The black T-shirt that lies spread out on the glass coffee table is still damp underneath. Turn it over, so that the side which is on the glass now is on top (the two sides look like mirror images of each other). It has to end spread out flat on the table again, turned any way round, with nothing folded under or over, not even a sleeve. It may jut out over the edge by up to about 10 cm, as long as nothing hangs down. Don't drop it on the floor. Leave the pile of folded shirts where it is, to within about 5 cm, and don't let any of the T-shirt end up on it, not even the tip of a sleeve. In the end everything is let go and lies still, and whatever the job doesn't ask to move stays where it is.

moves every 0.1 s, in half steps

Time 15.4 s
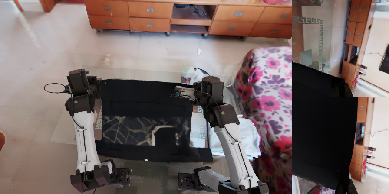C556 R553658369498549587507413549008 L437662378503556583488418556009

R444576585484516501493 L442564585488520499493
R438568583486512503493 L436550585494514500493
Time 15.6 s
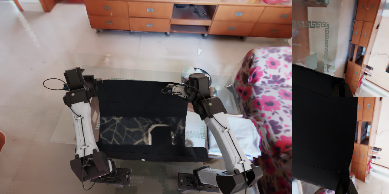C556 R547665376500555584507416554008 L431671385505562578489422562009

R452564590490510502493 L449544593496512500493
R467562596492508504493 L463538600498510502493
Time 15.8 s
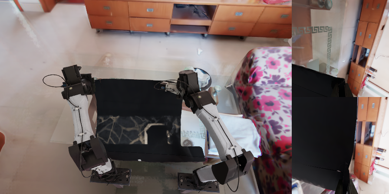C556 R542672384501557582508418557008 L426677392507565576489425565009

R487568601490508504493 L483544607498508502493
R495572604490506504493 L491550611498506502493
